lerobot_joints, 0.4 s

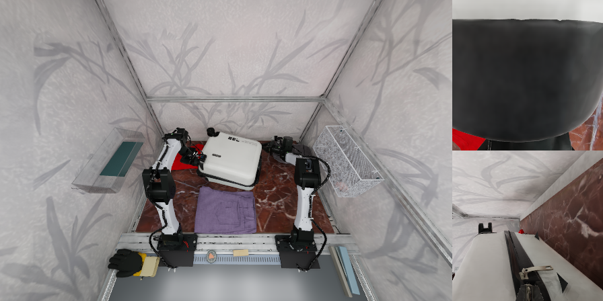R joints -4 138 95 18 -60 62, 588 -198 116, 51 84 -20, 0 -23 -97, 3. L joints -1 114 107 -75 16 108, 410 250 164, 13 -28 -95, -92 31 -22, 44. Camera -113 46 892, 64 1 -77, 1 -100 -1
{"right_j1.pos": -3.7, "right_j2.pos": 138.0, "right_j3.pos": 95.5, "right_j4.pos": 17.9, "right_j5.pos": -60.5, "right_j6.pos": 61.6, "right_grip.pos": 3, "left_j1.pos": -1.2, "left_j2.pos": 114.4, "left_j3.pos": 106.6, "left_j4.pos": -74.6, "left_j5.pos": 16.1, "left_j6.pos": 107.7, "left_grip.pos": 47}

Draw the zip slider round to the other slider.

{"right_j1.pos": -1.4, "right_j2.pos": 139.4, "right_j3.pos": 97.1, "right_j4.pos": 19.3, "right_j5.pos": -59.5, "right_j6.pos": 63.9, "right_grip.pos": 17, "left_j1.pos": -2.1, "left_j2.pos": 114.7, "left_j3.pos": 106.1, "left_j4.pos": -74.2, "left_j5.pos": 16.1, "left_j6.pos": 108.9, "left_grip.pos": 0}
